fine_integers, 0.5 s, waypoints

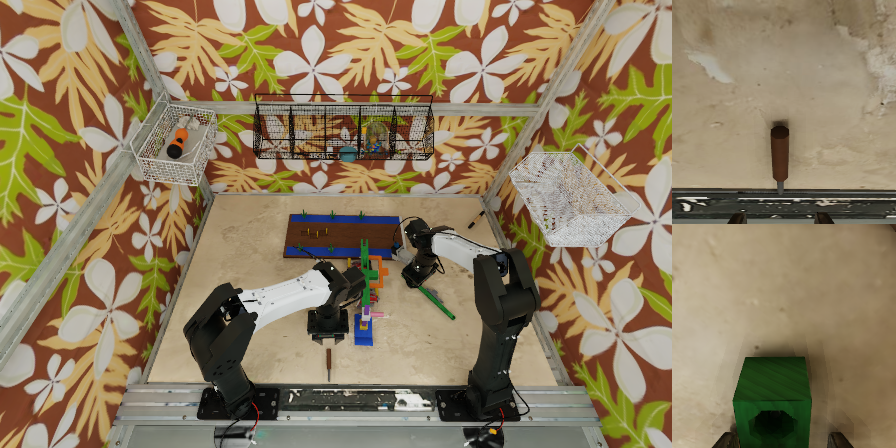R 349 -202 13, 1 0 -100, 65 -76 0, 42. L 137 78 76, -25 -1 -97, 3 -100 0, 34. Camera -109 64 874, 63 0 -78, 0 -100 1
34917,-20200,1311,29469,10848,82,4246,13696,7813,7644,31070,493,-4029,3361

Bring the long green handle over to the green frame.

34917,-20200,1311,29469,10848,82,4254,12475,7897,675,31071,486,-4027,3321
